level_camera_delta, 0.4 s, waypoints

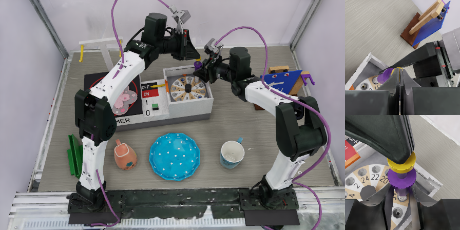R 76 749 647, -77 25 59, 61 0 79, 20. L 65 666 653, 85 34 39, 52 -48 -71, 0. Camera 938, -3 86 51, 100 3 0

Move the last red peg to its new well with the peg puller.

R500492500501500500480 L497522500499499502500
